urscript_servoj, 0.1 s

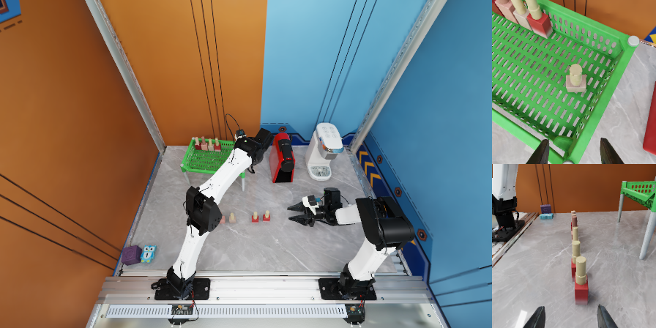R joints 4 103 32 26 -84 -43, 264 -121 97, 1 100 -8, 100 -1 -3, 42. L joints -36 128 137 -74 -35 -50, 467 86 220, 60 27 -75, 38 -92 -3, 41. Camera -124 66 892, 64 0 -77, 0 -100 -1
servoj([0.0655, 1.7895, 0.5501, 0.4620, -1.4628, -0.7575]) # right
rq_move(141) # right
servoj([-0.6333, 2.2377, 2.3837, -1.2838, -0.6048, -0.8792]) # left
rq_move(144) # left

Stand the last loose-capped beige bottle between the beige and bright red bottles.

rq_move(143) # right
servoj([-0.6289, 2.2332, 2.3747, -1.2691, -0.5959, -0.8651]) # left
rq_move(147) # left
